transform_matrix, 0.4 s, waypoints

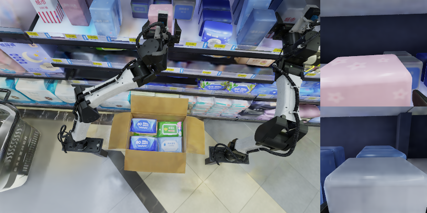R 481 -494 493, 98 0 18, 0 -100 -1, 93. L 406 0 496, 98 0 18, 0 -100 -2, 93. Camera -149 -21 966, 39 1 -92, 7 -100 2
right matrix: -0.182 0.003 0.983 0.481 -0.015 -1.000 0.001 -0.494 0.983 -0.015 0.182 0.493; gripper: 0.093
left matrix: -0.182 0.000 0.983 0.406 -0.023 -1.000 -0.004 0.000 0.983 -0.024 0.182 0.496; gripper: 0.093

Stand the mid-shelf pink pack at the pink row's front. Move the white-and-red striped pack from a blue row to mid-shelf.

right matrix: -0.177 0.002 0.984 0.483 -0.006 -1.000 0.000 -0.494 0.984 -0.006 0.177 0.490; gripper: 0.094
left matrix: -0.183 -0.001 0.983 0.411 -0.025 -1.000 -0.005 -0.001 0.983 -0.025 0.183 0.495; gripper: 0.094
